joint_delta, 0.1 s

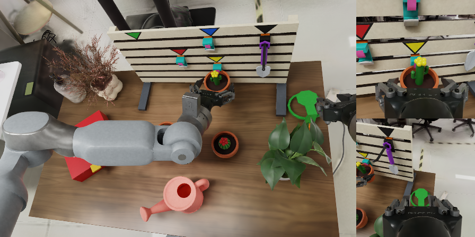R joints -3 -5 -41 127 108 -40 27, 455 -343 266, 64 12 -76, 18 -98 0, 39. L joints 4 -70 72 -94 -91 -6 -64, 594 -72 118, 85 -19 -49, -21 -98 1, 95. Camera 162 -186 857, 36 28 -89, 11 -96 -26

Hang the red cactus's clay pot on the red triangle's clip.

R500500500500500500500501 L500500500500500499500506
